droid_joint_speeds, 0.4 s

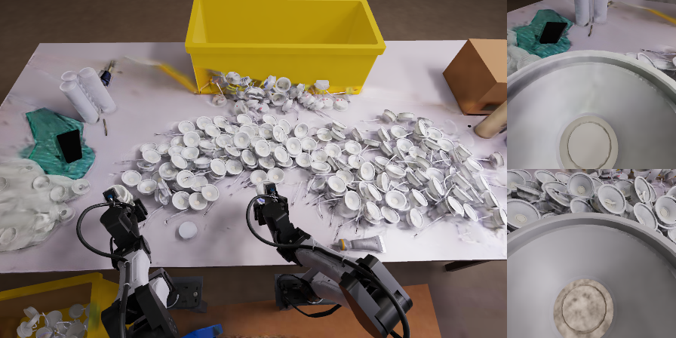R joints 37 65 15 18 23 13, 286 -94 105, 86 17 -47, 20 -98 1, 69. L joints 31 56 12 19 4 2, 271 383 128, 81 42 -40, 46 -89 0, 69. Camera -98 -26 950, 51 -3 -86, -3 -100 1

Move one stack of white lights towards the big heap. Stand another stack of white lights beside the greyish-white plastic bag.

[0.55, 0.89, 0.10, 0.63, 0.37, 0.28, 0.36, 0.86, 0.57, 0.26, 0.29, 0.19, 0.09, 0.36]
